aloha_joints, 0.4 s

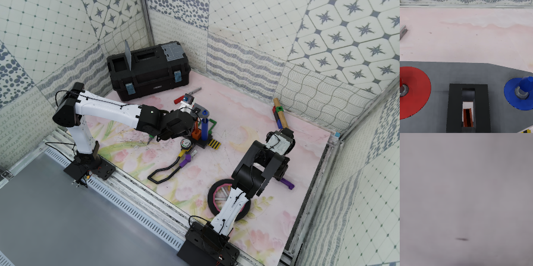R joints -6 120 83 -51 22 -91, 380 -410 16, -3 -38 -93, 100 -8 0, 11. L joints -60 99 77 -27 -49 -40, 328 -3 209, 86 -1 -51, 0 -100 0, 30. Camera -131 -339 964, 46 30 -84, 54 -84 0
[-1.049, 1.723, 1.337, -0.466, -0.856, -0.696, 0.33, -0.113, 2.094, 1.443, -0.889, 0.387, -1.595, 0.13]

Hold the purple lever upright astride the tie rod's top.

[-1.035, 1.736, 1.267, -0.370, -0.823, -0.697, 0.00, -0.113, 2.094, 1.443, -0.889, 0.387, -1.595, 0.00]
